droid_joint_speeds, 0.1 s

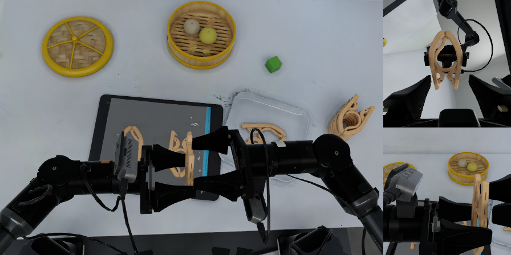R joints 25 61 -51 89 65 114, 141 -18 355, -1 100 1, -87 -2 50, 85. L joints -35 59 -40 -97 56 77, 128 1 316, 2 -100 -5, 86 4 -52, 69. Camera 3 26 901, 34 -6 -94, -3 -100 5

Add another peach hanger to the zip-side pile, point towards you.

[-0.30, -0.01, 0.05, -0.37, 0.14, -0.06, 0.14, 0.59, -0.09, 0.02, 0.53, 0.27, -0.47, 0.42]
